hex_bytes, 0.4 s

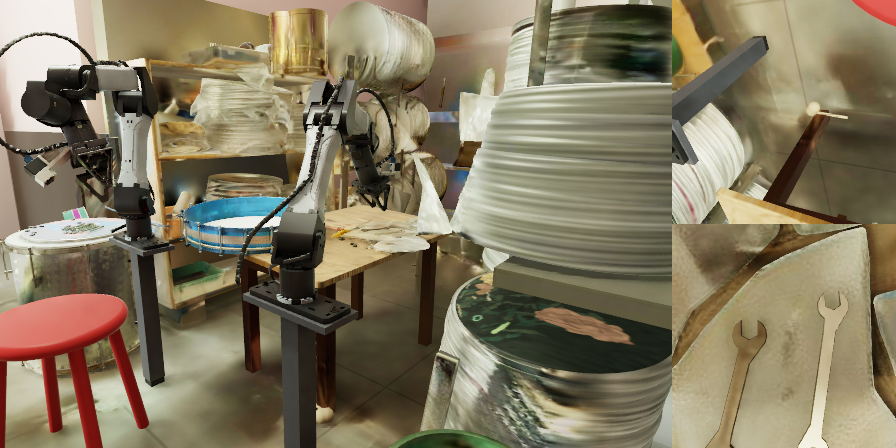R 123 220 1208, 33 89 31, 61 5 -79, 43. L -476 125 866, 42 88 -22, -52 43 74, 92. Camera 325, 0 22 98, 100 0 0

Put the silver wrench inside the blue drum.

80180E80780A80180185E80080080080080080000F
